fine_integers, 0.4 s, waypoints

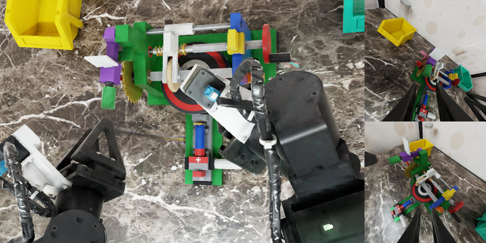R 363 -75 176, 47 67 -58, 82 -57 0, 22. L 317 96 196, 87 6 -48, 32 -81 48, 38. Camera 299 -189 692, 7 32 -95, 3 -95 -32
36320,-7506,17624,-21803,-11466,-11337,2155,31654,9598,19565,23694,8020,14313,3801

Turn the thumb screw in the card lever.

36339,-7550,17609,-21816,-11448,-11350,2211,31373,9361,19947,19628,10525,14125,3832
